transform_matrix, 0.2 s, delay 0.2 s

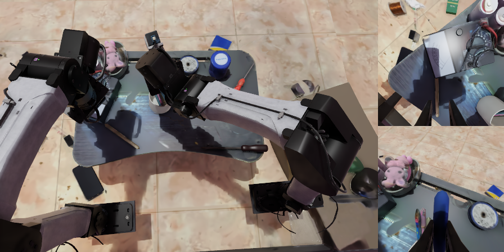R 397 60 381, 74 22 -64, 27 -96 -1, 16. L 296 248 399, 17 21 -96, 75 -66 -1, 23. Camera 64 30 966, 25 -6 -97, -12 -99 3
right matrix: 0.619 0.273 0.737 0.397 0.168 -0.962 0.216 0.060 0.768 -0.010 -0.641 0.381; gripper: 0.016
left matrix: 0.639 0.750 0.173 0.296 0.719 -0.661 0.215 0.248 0.275 -0.013 -0.961 0.399; gripper: 0.023

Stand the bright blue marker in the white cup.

right matrix: 0.626 0.290 0.724 0.391 0.173 -0.957 0.234 0.060 0.761 -0.022 -0.649 0.351; gripper: 0.000
left matrix: 0.639 0.750 0.172 0.296 0.719 -0.661 0.215 0.248 0.275 -0.014 -0.961 0.399
